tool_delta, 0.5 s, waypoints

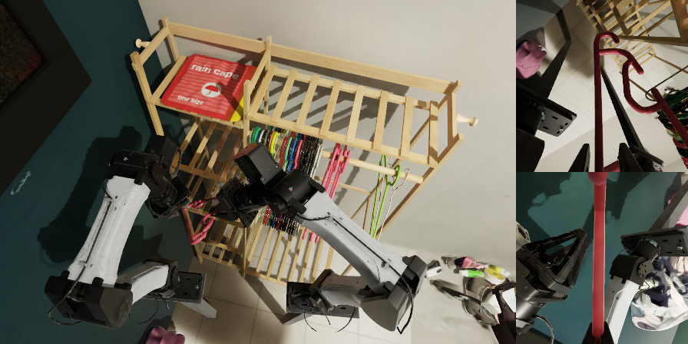R -94 624 263, -76 64 -2, 53 61 -60, 5. L -198 704 305, 16 99 6, 78 -16 61, 26. Camera 921, 1 86 51, 100 -1 0

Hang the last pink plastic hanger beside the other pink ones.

R485560466489499530495 L511496495502505500501
